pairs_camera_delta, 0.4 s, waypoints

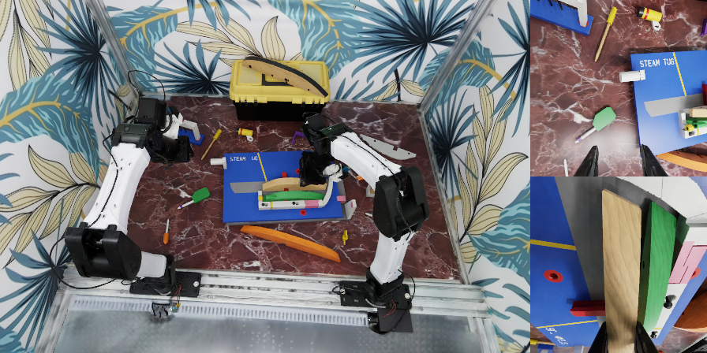R 120 14 1007, -28 49 83, 3 86 -50, 20. L -226 -63 905, 24 8 97, 97 -5 -24, 34. Camera 979, 1 -50 -87

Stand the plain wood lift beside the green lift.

R: position x=+0 y=+7 z=+10 rotation rx=+0.2 ry=-0.5 rz=-0.9 grip=-20 | L: position x=+0 y=+0 z=+0 grip=+1
